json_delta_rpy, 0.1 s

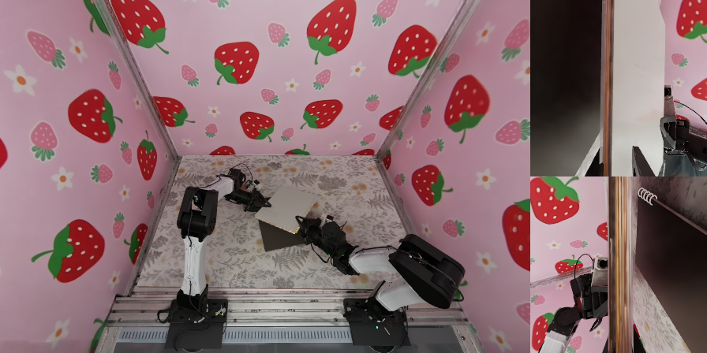R 298 -61 112, 78 55 -28, -33 -1 -94, 9. L 374 64 86, -18 -90 -39, 7 -40 91, 22. Camera -113 68 887, 63 0 -77, 0 -100 -1

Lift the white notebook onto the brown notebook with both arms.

{"right": {"position": {"x": -5.6, "y": 6.4, "z": -5.3}, "rotation": {"roll": 0.1, "pitch": -0.1, "yaw": -1.0}, "grip": 0.00}, "left": {"position": {"x": -3.1, "y": 5.8, "z": -5.1}, "rotation": {"roll": -0.1, "pitch": -0.2, "yaw": -0.7}, "grip": 0.19}}
